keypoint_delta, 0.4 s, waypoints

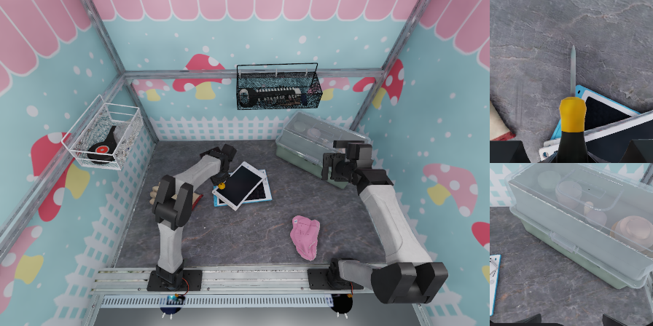R 345 657 456, 2 67 74, 100 -1 -2, 74. L -127 827 524, -29 87 39, 84 3 55, 31. Camera 886, 0 79 62, 100 0 0

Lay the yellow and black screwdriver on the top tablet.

R500500500 L564517469569492503581495561
